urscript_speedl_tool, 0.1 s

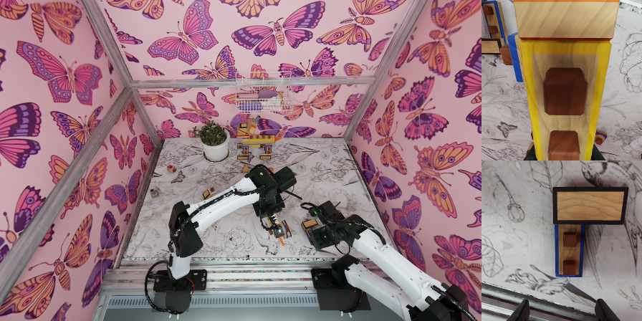R 297 837 252, -8 98 16, 95 2 31, 53. L 99 719 318, 19 98 7, -94 20 -27, 31. Camera 908, -1 79 62, 100 2 0

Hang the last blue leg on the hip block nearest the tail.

speedl(in_tool([-0.002, 0.000, 0.008, -0.02, -0.05, 0.00]), a=5) # right
rq_move(105) # right
speedl(in_tool([0.000, 0.000, 0.000, 0.00, 0.00, 0.00]), a=5) # left
rq_move(255) # left
